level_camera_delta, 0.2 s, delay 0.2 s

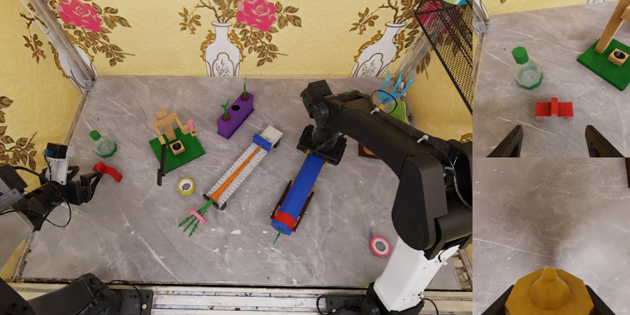R 216 649 369, 12 98 14, 86 -4 -50, 62. L -410 620 304, 21 58 79, 97 0 -26, 64. Camera 726, -2 87 49, 100 2 0

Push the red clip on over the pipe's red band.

R500500500500500500459 L499513498482496504467
